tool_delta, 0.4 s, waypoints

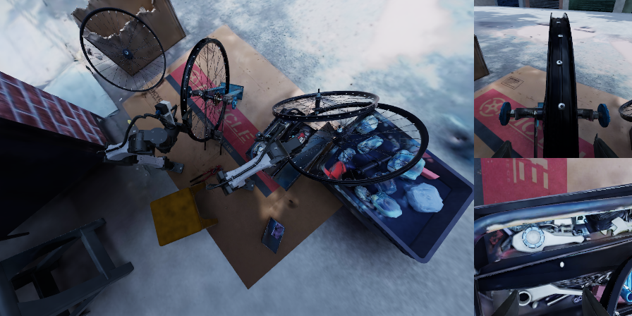R 90 758 193, -7 91 40, 77 -21 60, 51. L -291 529 318, 31 14 94, 95 -2 -31, 67. Camera 1003, -11 98 19, 99 11 0

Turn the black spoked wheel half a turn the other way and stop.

R500499500501500501501 L528506523496499505503
